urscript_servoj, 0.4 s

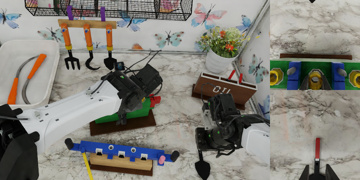R joints 6 81 44 -41 2 7, 261 -283 52, 24 0 -97, -3 -100 0, 28. L joints -49 123 107 -55 -29 -54, 381 -5 125, 55 11 -83, 18 -98 -1, 21. Camera 1 -4 698, 59 -7 -80, -3 -100 6
servoj([0.1000, 1.4083, 0.7751, -0.7106, 0.0396, 0.1186]) # right
rq_move(179) # right
servoj([-0.8533, 2.1483, 1.8698, -0.9629, -0.4998, -0.9475]) # left
rq_move(198) # left

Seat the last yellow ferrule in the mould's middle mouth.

servoj([0.0904, 1.4876, 0.7356, -0.5781, 0.0383, 0.1130]) # right
rq_move(180) # right
servoj([-0.8563, 2.1466, 1.8726, -0.9590, -0.5020, -0.9540]) # left
rq_move(255) # left
